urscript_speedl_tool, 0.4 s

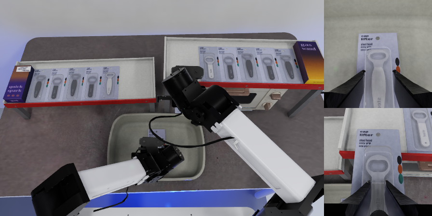R 76 586 375, 1 73 68, 100 -1 -1, 18. L -18 830 290, -1 74 67, 100 2 -1, 36. Camera 873, 0 88 48, 100 0 0

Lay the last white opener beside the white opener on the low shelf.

speedl(in_tool([0.001, 0.000, 0.000, 0.00, 0.00, 0.00]), a=5) # right
rq_move(255) # right
speedl(in_tool([-0.047, 0.003, 0.032, 0.03, 0.00, -0.03]), a=5) # left
rq_move(151) # left
